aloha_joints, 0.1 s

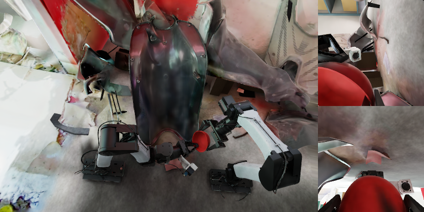R joints 18 72 55 -79 -38 81, 129 -158 160, -26 56 -78, -91 -42 0, 89. L joints -81 107 30 70 -15 87, 112 -125 120, 40 -91 -13, -6 12 -99, 7. Camera -198 40 990, 51 2 -86, 8 -100 2
[-1.413, 1.873, 0.523, 1.214, -0.256, 1.522, 0.07, 0.311, 1.256, 0.966, -1.380, -0.667, 1.414, 0.94]

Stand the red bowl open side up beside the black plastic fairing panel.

[-1.413, 1.872, 0.523, 1.212, -0.256, 1.522, 0.01, 0.309, 1.258, 0.967, -1.384, -0.685, 1.412, 0.93]
